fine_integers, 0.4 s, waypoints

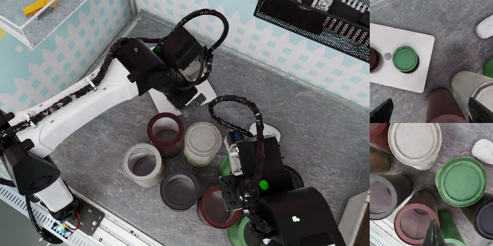R 263 -65 214, 24 22 -95, 67 -74 0, 0. L 415 149 196, 40 -15 -91, -37 -93 -1, 99. Camera 135 5 762, 33 17 -93, 48 -88 2
26298,-6466,21418,-27849,-10808,-4621,0,41505,14887,19556,29466,-5718,6587,9871

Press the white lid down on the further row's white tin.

32363,2793,19781,-27210,-11432,-5243,0,49221,24077,16964,30091,-2662,7240,9976
